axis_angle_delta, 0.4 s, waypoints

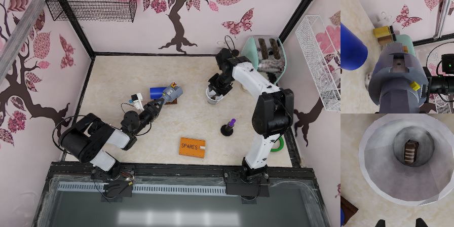R 385 -169 119, 13 19 -97, -68 -70 -23, 27. L 300 89 153, 77 -63 -3, -12 -20 97, 34. Camera -130 20 875, 46 3 -89, 3 -100 -2

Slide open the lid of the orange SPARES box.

right position: -13.8 8.7 0.2; rotation: -0.79 0.53 0.31 9.0
left position: 0.0 0.0 0.0; rotation: 0.81 -0.57 -0.16 0.1; gripper: 0.0
